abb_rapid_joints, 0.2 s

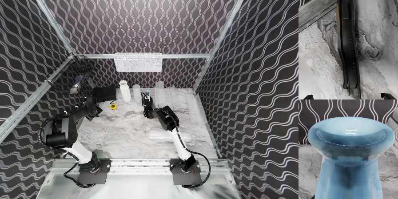R joints 32 143 86 45 31 6, 575 -41 52, 98 1 -19, 1 -100 0, 57. L joints 10 102 62 -26 -20 -40, 376 428 52, 30 40 -86, 81 -59 1, 78. Camera -55 -60 800, 63 0 -78, 0 -100 0
T_ROB_R: MoveAbsJ [32.3,143.0,85.9,44.6,31.5,6.2], vmax, fine, tool0;
T_ROB_R: g_MoveTo 56.5;
T_ROB_L: MoveAbsJ [9.7,101.6,61.7,-26.2,-20.0,-39.8], vmax, fine, tool0;
T_ROB_L: g_MoveTo 77.6;

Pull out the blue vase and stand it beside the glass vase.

T_ROB_R: g_MoveTo 76.5;
T_ROB_L: MoveAbsJ [13.5,110.3,71.3,-28.6,-19.0,-38.3], vmax, fine, tool0;
